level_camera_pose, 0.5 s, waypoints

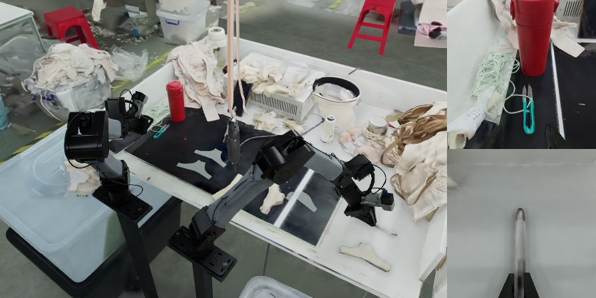R 476 941 676, 61 67 -43, -56 -2 -83, 10. L -298 828 1072, 36 44 82, 91 4 -42, 41. Camera 944, 0 68 74, 100 0 0
R619735419561567457444498417010 L425707518536544582591504458041

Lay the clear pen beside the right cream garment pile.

R620734419562565456443499418005 L425707518536544582591504458042
